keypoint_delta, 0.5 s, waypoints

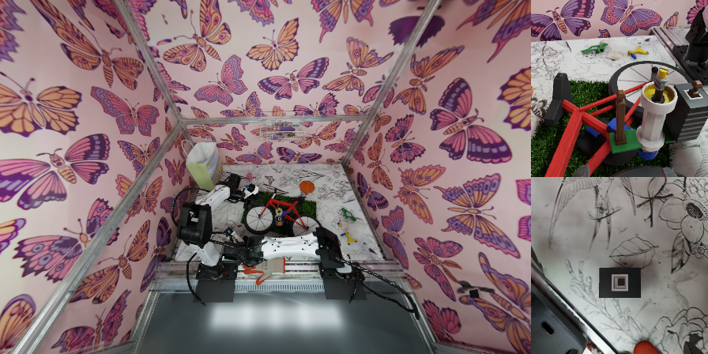R -142 768 196, -38 86 34, 70 2 72, 58. L -30 684 402, 96 24 -14, -15 0 -99, 41. Camera 883, -1 77 64, 100 2 0

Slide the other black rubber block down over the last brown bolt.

R497506497498500506507496510 L500500499501501505499501496
